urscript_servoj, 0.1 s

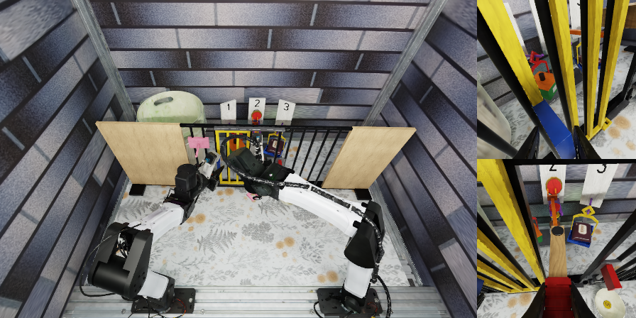R joints 54 107 102 -40 51 37, 389 2 271, 88 -10 -46, -10 -99 1, 23. L joints -16 83 40 30 16 14, 412 139 199, 83 -52 -21, -55 -81 -19, 34. Camera -128 70 886, 64 -1 -77, 0 -100 1
servoj([0.9433, 1.8716, 1.7841, -0.6964, 0.8875, 0.6414]) # right
rq_move(193) # right
servoj([-0.2774, 1.4455, 0.7035, 0.5294, 0.2711, 0.2461]) # left
rq_move(163) # left

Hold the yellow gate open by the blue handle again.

servoj([0.9311, 1.8733, 1.7892, -0.6881, 0.8852, 0.6340]) # right
rq_move(255) # right
servoj([-0.2738, 1.4384, 0.7070, 0.5355, 0.2478, 0.2458]) # left
rq_move(165) # left
